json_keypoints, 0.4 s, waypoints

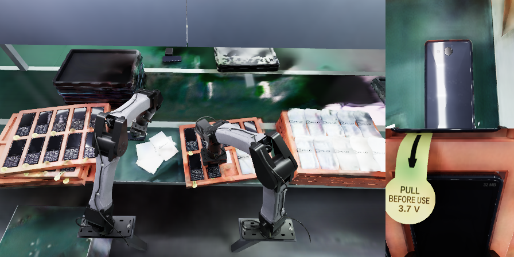R 262 -109 39, -4 -2 -100, 17 -99 2, 55. L 425 260 59, 1 50 -87, 100 -4 -1, 76. Camera -149 -22 903, 57 1 -82, 2 -100 0
{"right": {"points": [267.1, -105.8, 158.4, 255.6, -71.5, 37.9, 268.0, -145.7, 39.1]}, "left": {"points": [424.1, 200.0, 163.3, 473.1, 258.2, 59.0, 377.6, 261.8, 59.9]}}

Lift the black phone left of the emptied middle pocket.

{"right": {"points": [273.3, -106.1, 175.9, 257.3, -80.1, 56.4, 266.3, -137.1, 56.7]}, "left": {"points": [387.5, 204.0, 184.9, 463.3, 234.9, 81.8, 357.9, 254.7, 67.1]}}
